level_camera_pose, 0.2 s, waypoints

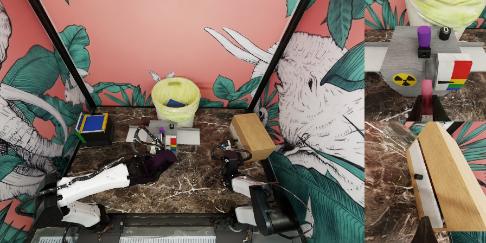R 316 810 448, 47 38 80, 74 -66 -12, 0. L -84 680 390, 5 51 86, 100 -1 -5, 14. Camera 904, 2 77 63, 100 -3 0
R579702362547538580574434488000 L479670347505551586600499495014

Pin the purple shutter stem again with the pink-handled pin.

L478669348503551586600500496000
